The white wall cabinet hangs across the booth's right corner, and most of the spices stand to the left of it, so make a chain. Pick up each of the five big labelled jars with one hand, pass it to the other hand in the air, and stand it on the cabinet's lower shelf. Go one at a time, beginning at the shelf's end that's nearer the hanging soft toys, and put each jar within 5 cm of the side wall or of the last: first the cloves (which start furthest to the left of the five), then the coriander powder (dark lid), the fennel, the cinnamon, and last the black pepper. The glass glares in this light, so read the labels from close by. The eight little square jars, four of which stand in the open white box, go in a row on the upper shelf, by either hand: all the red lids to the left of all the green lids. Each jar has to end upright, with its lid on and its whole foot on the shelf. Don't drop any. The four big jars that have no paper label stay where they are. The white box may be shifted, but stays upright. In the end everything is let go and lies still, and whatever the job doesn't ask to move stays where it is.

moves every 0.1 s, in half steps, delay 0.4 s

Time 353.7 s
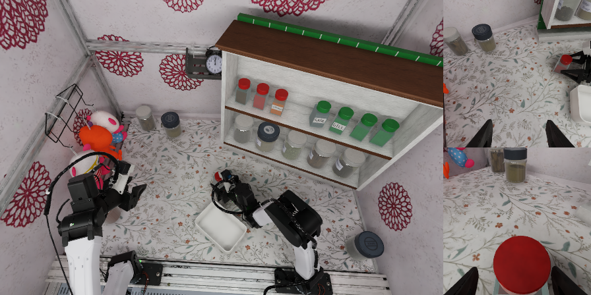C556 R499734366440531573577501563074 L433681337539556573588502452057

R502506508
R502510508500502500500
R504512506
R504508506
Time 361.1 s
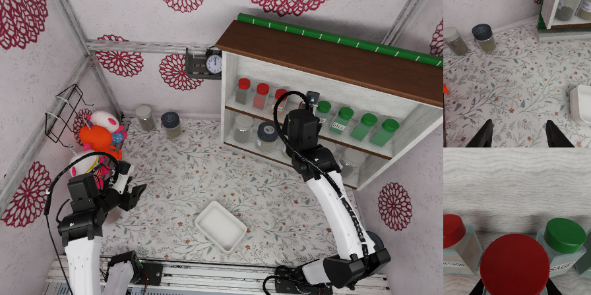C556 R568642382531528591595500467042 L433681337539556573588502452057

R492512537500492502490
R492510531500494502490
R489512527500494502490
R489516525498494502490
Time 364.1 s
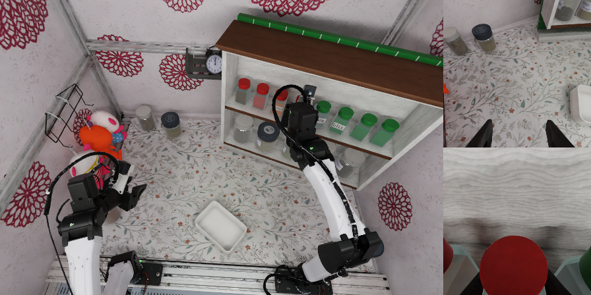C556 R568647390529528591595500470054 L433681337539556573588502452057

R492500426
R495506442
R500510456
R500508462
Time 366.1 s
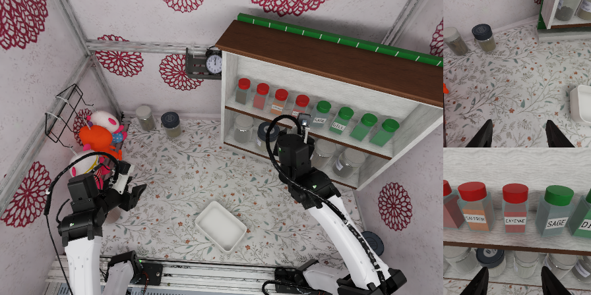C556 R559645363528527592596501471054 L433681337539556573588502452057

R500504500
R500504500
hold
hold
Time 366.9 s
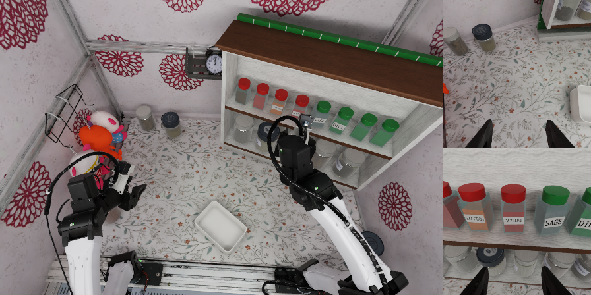C556 R560644362528527592596501471054 L433681337539556573588502452057

hold
hold
hold
hold
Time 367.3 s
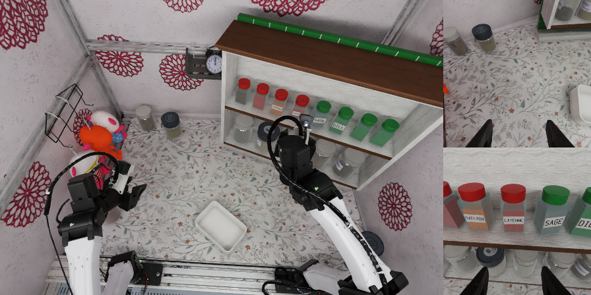C556 R560645362528527592596501471054 L433681337539556573588502452057

hold
hold
hold
hold
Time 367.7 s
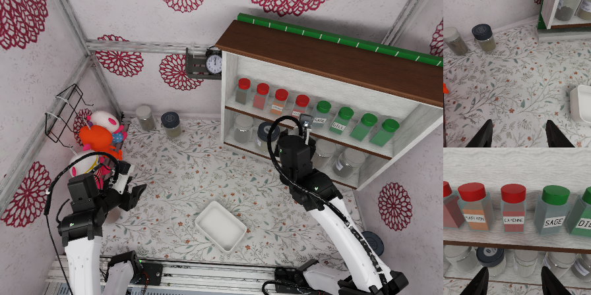C556 R559645362528527592596501471054 L433681337539556573588502452057

done
